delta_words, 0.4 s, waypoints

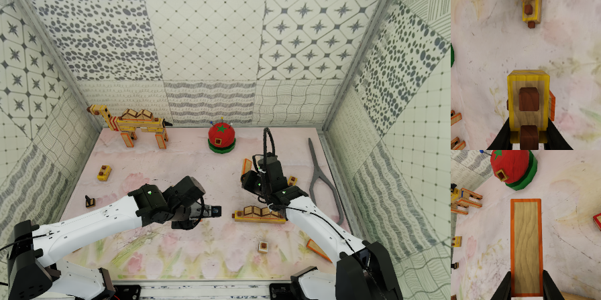R 74 716 447, -40 65 65, 81 58 -8, 31. L -106 714 323, 23 90 37, -1 39 -92, 31. Camera 869, 0 77 63, 100 0 0

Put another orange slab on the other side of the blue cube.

R left 34 up 33 near 48 tipleft 12 close 31 L left 6 up 16 near 1 tipaway 9 cw 6 tipleft 6 close 31
